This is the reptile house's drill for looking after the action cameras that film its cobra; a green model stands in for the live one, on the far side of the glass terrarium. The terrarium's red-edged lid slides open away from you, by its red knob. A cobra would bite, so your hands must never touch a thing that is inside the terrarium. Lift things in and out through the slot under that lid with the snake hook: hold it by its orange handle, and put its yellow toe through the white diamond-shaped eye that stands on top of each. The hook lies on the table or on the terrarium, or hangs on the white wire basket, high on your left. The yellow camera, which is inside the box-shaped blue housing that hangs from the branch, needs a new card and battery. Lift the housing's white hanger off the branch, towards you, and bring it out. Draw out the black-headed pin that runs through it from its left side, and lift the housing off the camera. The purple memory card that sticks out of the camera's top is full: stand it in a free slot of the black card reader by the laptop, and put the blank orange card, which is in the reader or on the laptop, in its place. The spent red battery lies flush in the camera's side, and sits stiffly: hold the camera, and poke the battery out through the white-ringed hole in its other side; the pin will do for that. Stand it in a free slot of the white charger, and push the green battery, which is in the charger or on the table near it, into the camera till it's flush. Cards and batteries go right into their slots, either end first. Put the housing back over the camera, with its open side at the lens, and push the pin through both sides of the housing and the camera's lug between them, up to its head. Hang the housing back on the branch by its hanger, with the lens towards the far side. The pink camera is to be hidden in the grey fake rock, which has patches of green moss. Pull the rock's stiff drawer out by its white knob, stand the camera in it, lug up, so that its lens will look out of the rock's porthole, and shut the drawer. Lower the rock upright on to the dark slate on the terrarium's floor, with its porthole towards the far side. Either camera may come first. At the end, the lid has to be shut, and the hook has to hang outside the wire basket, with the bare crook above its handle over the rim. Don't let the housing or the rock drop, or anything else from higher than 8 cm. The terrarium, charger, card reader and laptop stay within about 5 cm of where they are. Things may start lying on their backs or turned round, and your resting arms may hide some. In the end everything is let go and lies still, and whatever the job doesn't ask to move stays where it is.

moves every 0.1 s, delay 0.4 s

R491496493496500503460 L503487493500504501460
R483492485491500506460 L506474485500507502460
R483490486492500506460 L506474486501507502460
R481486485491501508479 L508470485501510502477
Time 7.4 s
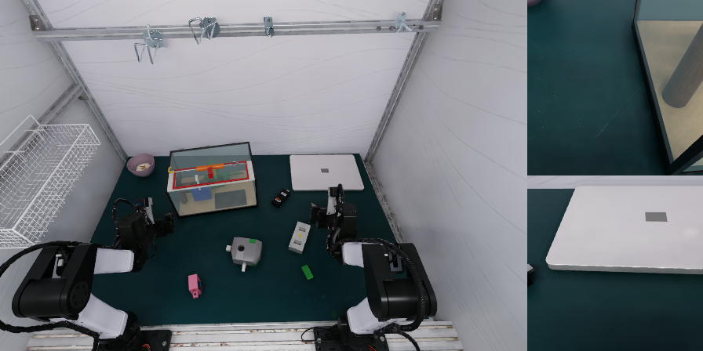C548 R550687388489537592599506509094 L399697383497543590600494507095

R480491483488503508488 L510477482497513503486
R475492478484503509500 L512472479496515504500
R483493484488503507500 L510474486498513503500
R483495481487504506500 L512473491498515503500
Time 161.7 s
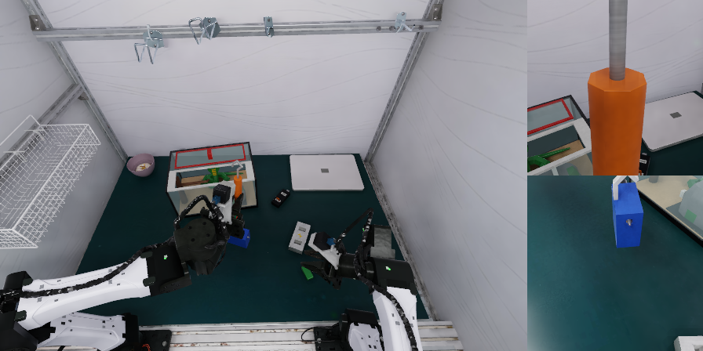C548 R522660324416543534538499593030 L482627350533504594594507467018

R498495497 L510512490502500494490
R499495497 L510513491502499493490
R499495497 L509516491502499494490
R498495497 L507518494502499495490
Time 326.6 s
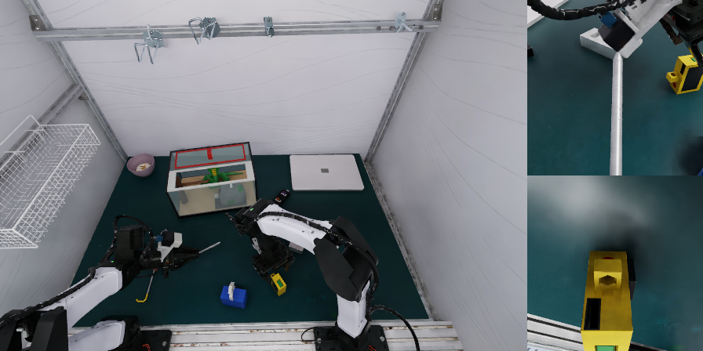C548 R504694326515595472585502553063 L446682338593525526527498404016

R502519496
R501517497
R500515497
R500512498
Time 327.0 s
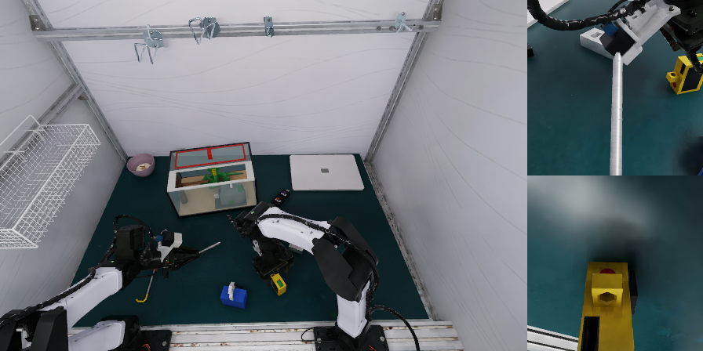C548 R504697325514595472585503553063 L446682338593525526527498404016

R500511498
R501510497
R501510497
R501510497
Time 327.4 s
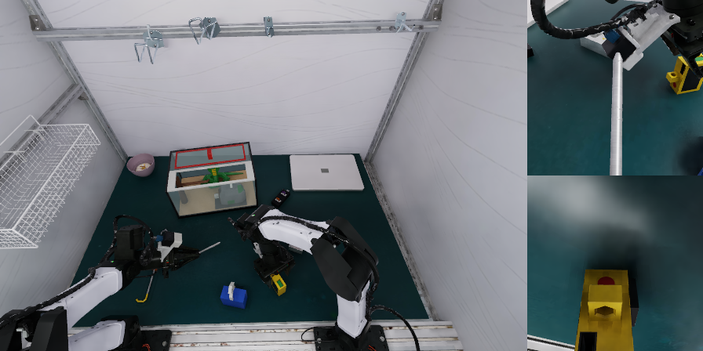C548 R504699325514595472585503553063 L446682338593525526527498404016

R501510496
R501510497
R501510497
R502510497
R501510496
R501510496
R501510497
R502513496499502497500
R503516495499502497500
R503518495498503496500
R502516496499502496500
R501513497499502497500
R500506498500501499500
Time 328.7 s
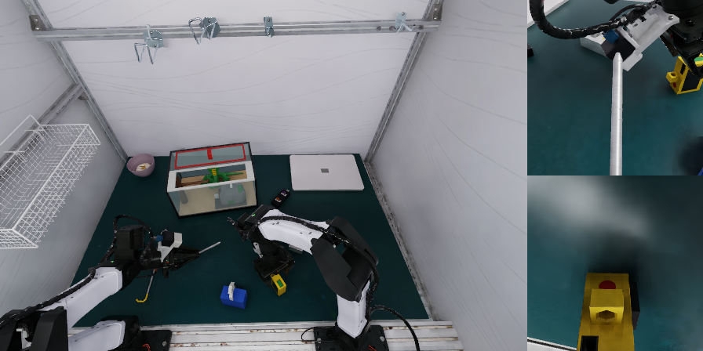C548 R504700325514595473585503553063 L446682338593525526527498404016

R500501499500500500500
hold
hold
R500502498
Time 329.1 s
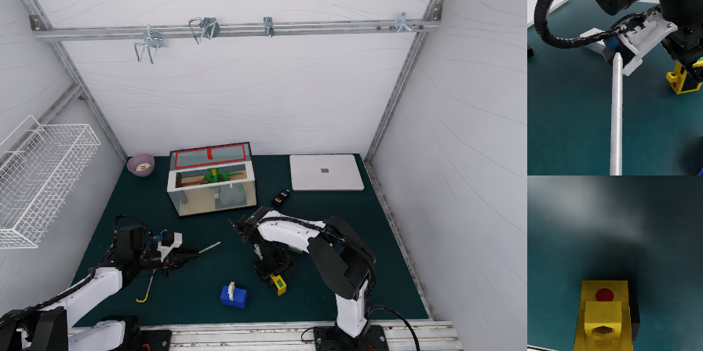C548 R505702325515595472585502552063 L446682338593525526527498404016

R500501498
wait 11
R499501501501500500460
R499500501501500500460
R499500501501500500460
R499500501501500500473
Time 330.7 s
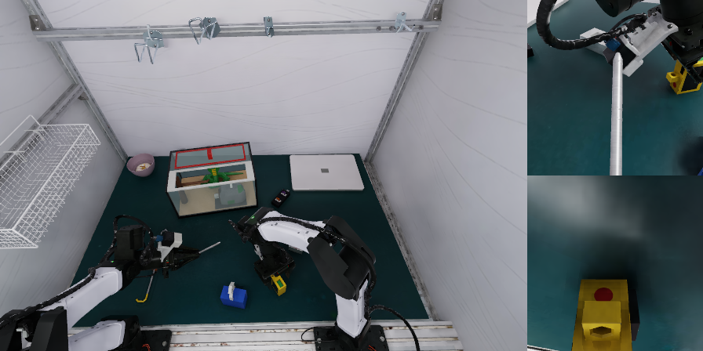C548 R505702325515595471586502552063 L446682338593525526527498404016

R499500501501500500474
R499500501501500500474
R498491502502500502490
R498482502503499504490
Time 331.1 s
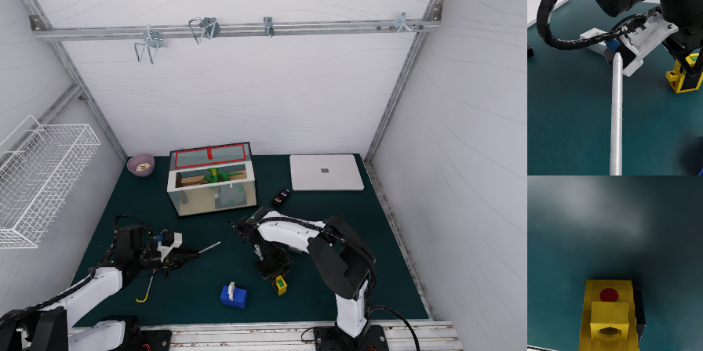C548 R505702324515595471586502552026 L446682338593525526527498404016

R495481505507496509490
R493484507510493514490
R491490508511491517490
R490497509512489518490
R487499512513488519490
R484498514514488521490
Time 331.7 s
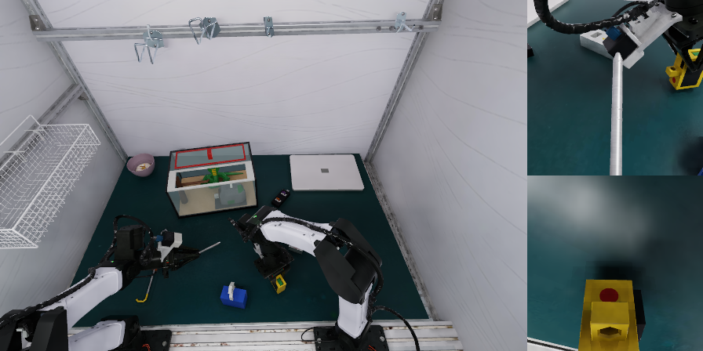C548 R504698325510596476585504553026 L446682338593525526527498404016

R483496515514488521490
R482495515514489520490
R482494517513490520490
R482494517514490520490
